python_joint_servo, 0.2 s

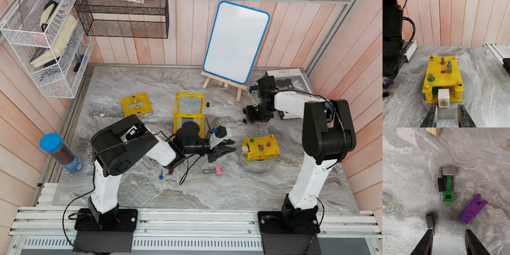R joints 8 110 70 -29 -1 -3, 419 -237 37, 34 8 -94, 20 -98 -1, 34. L joints -50 113 43 59 33 7, 235 -120 119, 11 -98 -16, -99 -11 -1, 23. Camera -151 41 839, 54 -2 -84, 1 -100 2
right.servo_j([0.143, 1.928, 1.228, -0.504, -0.026, -0.053])
right.gripper.move(0.034)
left.servo_j([-0.873, 1.975, 0.755, 1.030, 0.580, 0.117])
left.gripper.move(0.023)

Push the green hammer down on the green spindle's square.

right.servo_j([0.135, 1.905, 1.247, -0.484, -0.038, -0.066])
left.gripper.move(0.024)
